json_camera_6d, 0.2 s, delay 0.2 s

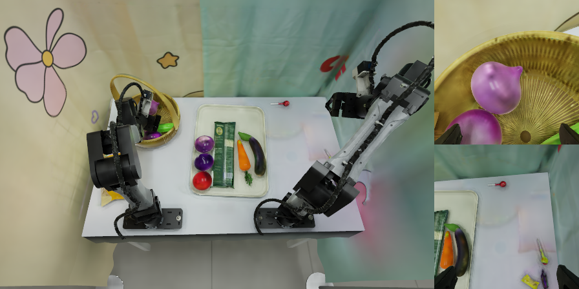R 371 -112 726, -10 -15 98, 99 5 11, 93. L -280 -126 996, 6 -41 91, 94 33 9, 90. Camera 902, 2 -49 -87
{"right": {"position": [0.371, -0.112, 0.726], "rotation": [0.065, -0.988, -0.140, 0.993, 0.050, 0.105], "gripper": 0.093}, "left": {"position": [-0.280, -0.126, 0.996], "rotation": [0.340, -0.851, -0.400, 0.939, 0.332, 0.091], "gripper": 0.090}}

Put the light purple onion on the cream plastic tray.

{"right": {"position": [0.371, -0.112, 0.726], "rotation": [0.065, -0.988, -0.142, 0.993, 0.050, 0.105], "gripper": 0.093}, "left": {"position": [-0.289, -0.140, 1.009], "rotation": [0.449, -0.809, -0.379, 0.893, 0.401, 0.204], "gripper": 0.091}}
